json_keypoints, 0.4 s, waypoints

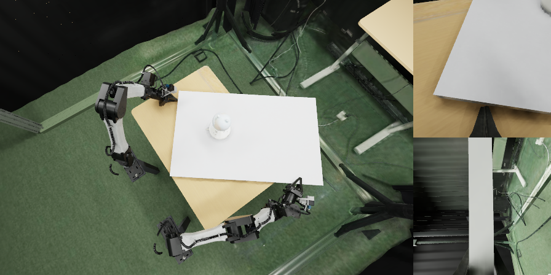R 690 -356 10, 92 40 -4, -4 -1 -100, 20. L 395 399 13, 68 -47 -57, -50 -86 11, 0. Camera 266 -119 1051, 14 21 -97, 83 -56 0
{"right": {"points": [580.0, -403.6, 14.8, 690.8, -355.7, 30.1, 689.4, -356.2, -9.7]}, "left": {"points": [313.6, 455.4, 81.2, 390.0, 390.8, 14.1, 400.0, 407.9, 12.0]}}

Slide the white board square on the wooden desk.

{"right": {"points": [528.8, -406.8, 15.9, 628.6, -339.1, 24.7, 627.0, -339.5, -5.3]}, "left": {"points": [350.2, 461.8, 87.4, 428.5, 395.8, 24.1, 439.6, 412.4, 23.6]}}
